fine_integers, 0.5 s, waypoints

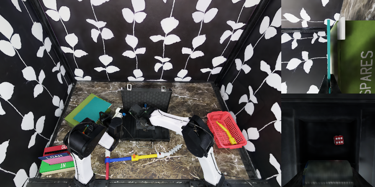R 333 15 45, 35 -1 -94, -2 -100 0, 65. L 369 280 116, 76 64 -9, -6 -6 -100, 4. Camera -114 51 893, 64 -1 -77, 0 -100 1
33283,1476,4494,30867,-361,5508,6475,36902,28001,11568,-15436,7152,-6603,352

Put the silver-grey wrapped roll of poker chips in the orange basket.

33283,1472,5005,30871,-363,5502,2381,30500,33375,20629,-19799,2203,-8080,0
